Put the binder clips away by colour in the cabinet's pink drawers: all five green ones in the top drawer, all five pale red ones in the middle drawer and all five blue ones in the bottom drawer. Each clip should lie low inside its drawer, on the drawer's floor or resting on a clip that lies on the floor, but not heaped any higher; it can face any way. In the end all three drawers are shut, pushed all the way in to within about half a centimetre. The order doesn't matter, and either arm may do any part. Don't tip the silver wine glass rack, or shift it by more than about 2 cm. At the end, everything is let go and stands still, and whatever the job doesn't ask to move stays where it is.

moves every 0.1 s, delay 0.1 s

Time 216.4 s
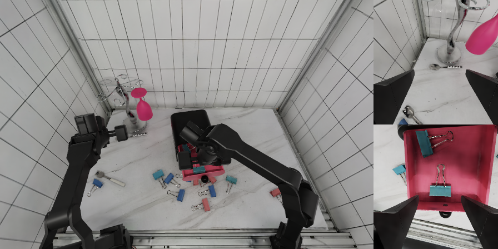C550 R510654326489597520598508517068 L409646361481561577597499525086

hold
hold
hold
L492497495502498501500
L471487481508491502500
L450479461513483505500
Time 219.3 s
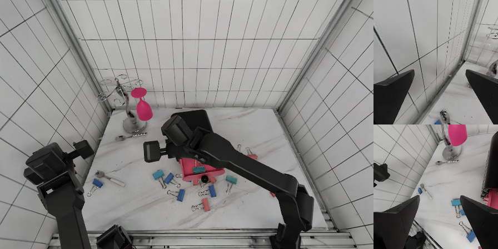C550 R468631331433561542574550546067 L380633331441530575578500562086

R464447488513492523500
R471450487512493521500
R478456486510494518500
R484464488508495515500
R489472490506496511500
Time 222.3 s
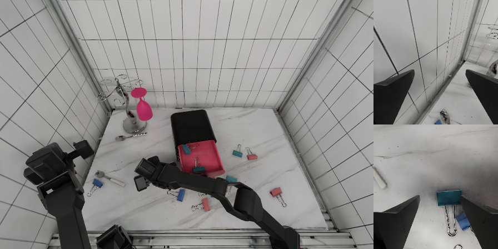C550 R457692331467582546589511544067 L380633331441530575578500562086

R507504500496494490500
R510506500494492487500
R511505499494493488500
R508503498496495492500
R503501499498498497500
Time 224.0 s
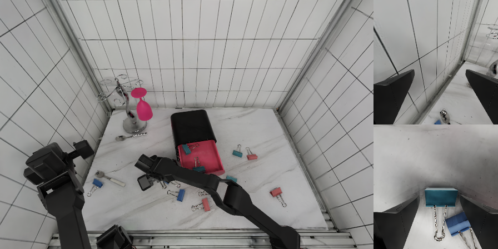C550 R461701334478591536585500552067 L380633331441530575579500562086

R498505502
R499504503500501500469
R500502500500501500469
R500500500500501500482
R501500500500500499491
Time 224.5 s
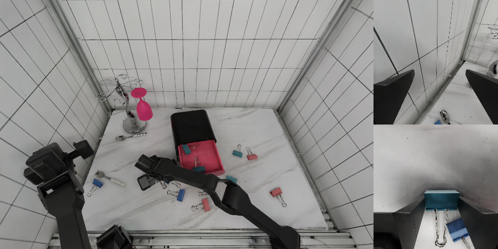C550 R460702334478591536585500552045 L380633331441530575579500562086

R501500500500500500491
R501500501500500500491
R500494500
R500488500
R500485500
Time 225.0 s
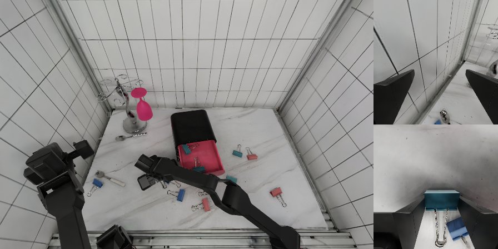C550 R460701334479591536586499552045 L380633331441530575579500562086

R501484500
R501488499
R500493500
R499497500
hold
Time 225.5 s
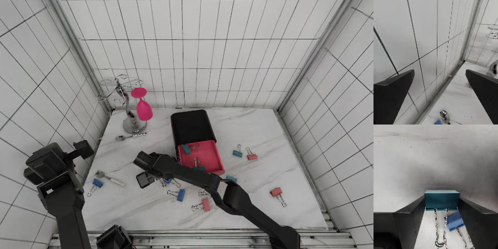C550 R460696335479591536586499552045 L380633331441530575579500562086

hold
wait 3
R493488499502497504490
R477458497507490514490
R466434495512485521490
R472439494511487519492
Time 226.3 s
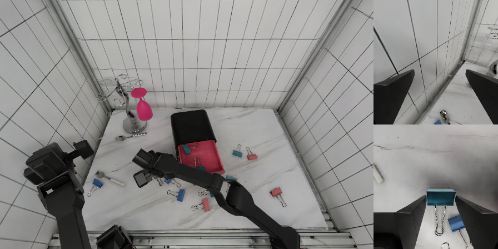C550 R455686334466586539581506559034 L380633331441530575579500562086

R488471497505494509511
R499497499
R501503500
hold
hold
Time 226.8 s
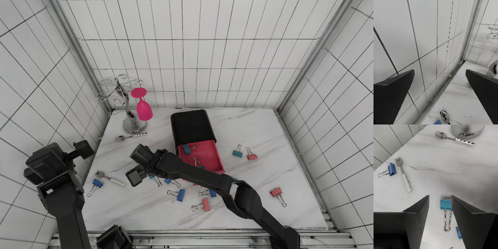C550 R449675333452578540574511566034 L380633331441530575579500562086

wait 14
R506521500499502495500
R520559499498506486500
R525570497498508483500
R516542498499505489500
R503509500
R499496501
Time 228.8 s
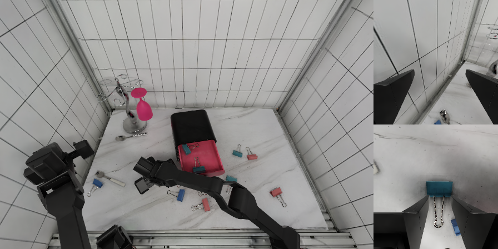C550 R457695332470586542580499560034 L380633331441530575579500562086

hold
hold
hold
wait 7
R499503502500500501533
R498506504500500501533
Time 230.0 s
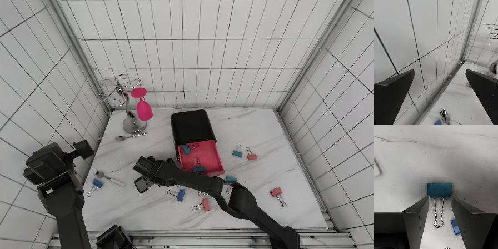C550 R457694332469585542580499560041 L380633331441530575579500562086

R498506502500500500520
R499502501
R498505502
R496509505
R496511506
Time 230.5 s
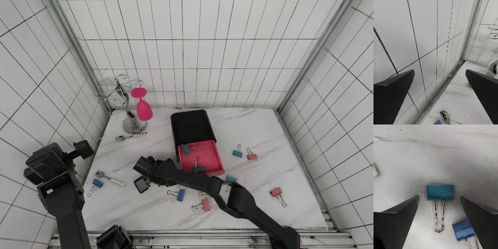C550 R456697333469585542580500560068 L380633331441530575579500562086

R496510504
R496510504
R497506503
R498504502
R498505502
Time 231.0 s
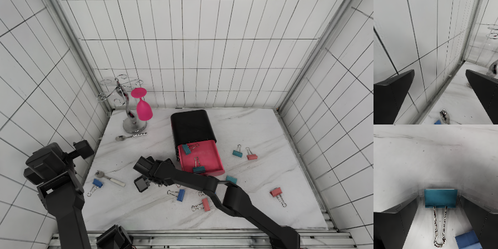C550 R454701335469585542580500560068 L380633331441530575579500562086

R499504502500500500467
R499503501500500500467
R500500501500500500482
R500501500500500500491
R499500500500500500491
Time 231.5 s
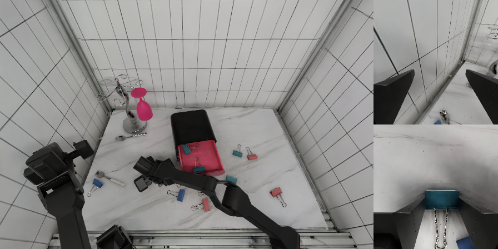C550 R454702336468585542580500560045 L380633331441530575579500562086

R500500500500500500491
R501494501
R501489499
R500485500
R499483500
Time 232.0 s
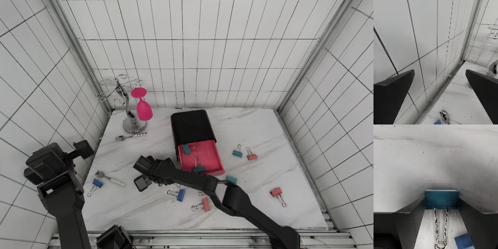C550 R454700336469585542580500560045 L380633331441530575579500562086

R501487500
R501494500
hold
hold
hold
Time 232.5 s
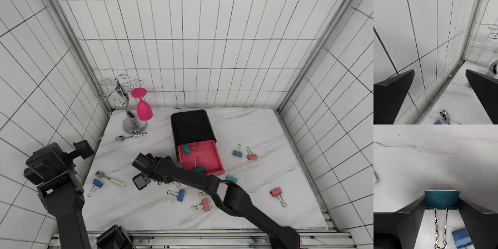C550 R454696336469585542580500560045 L380633331441530575579500562086

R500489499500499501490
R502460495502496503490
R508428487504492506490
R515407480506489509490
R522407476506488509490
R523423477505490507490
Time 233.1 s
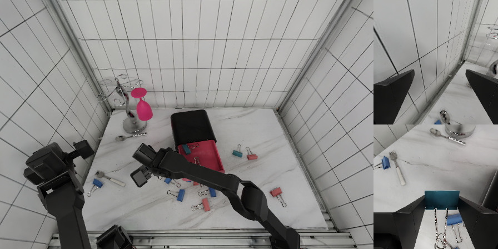C550 R457666331456579542573504569045 L380633331441530575579500562086

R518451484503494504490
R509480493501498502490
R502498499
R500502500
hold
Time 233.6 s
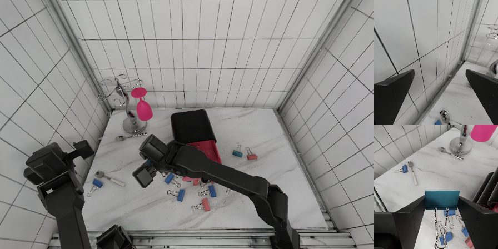C550 R463649326448575542567505574045 L380633331441530575578500562086

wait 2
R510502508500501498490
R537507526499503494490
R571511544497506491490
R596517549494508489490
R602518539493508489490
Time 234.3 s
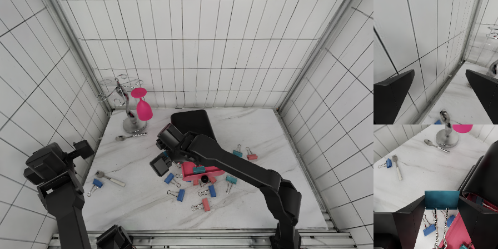C550 R482651338457580542572501570045 L380633331441530575578500562086

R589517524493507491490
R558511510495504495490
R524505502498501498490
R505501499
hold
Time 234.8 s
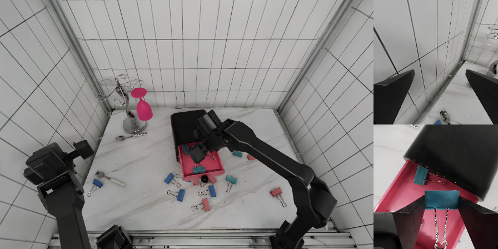C550 R513656347469587538577500564045 L380633331441530575578500562086

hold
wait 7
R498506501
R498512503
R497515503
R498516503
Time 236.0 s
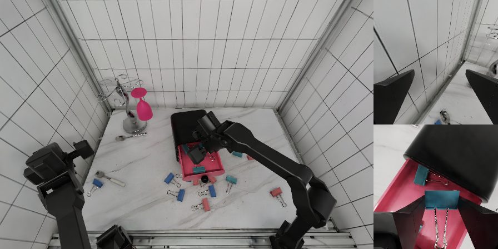C550 R512659347469587538577500564045 L380633331441530575578500562086

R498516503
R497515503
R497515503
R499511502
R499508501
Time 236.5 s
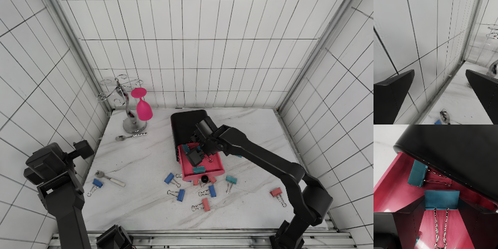C550 R511666349469587538577499564045 L380633331441530575578500562086

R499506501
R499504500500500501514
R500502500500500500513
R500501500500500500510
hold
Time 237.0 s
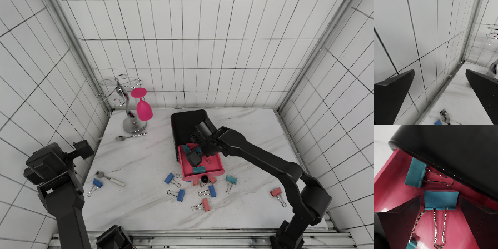C550 R510668349469587538577500564059 L380633331441530575578500562086

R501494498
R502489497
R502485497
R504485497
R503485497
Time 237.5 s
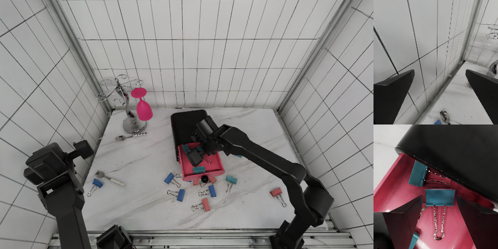C550 R511664348469587538577499564056 L380633331441530575578500562086

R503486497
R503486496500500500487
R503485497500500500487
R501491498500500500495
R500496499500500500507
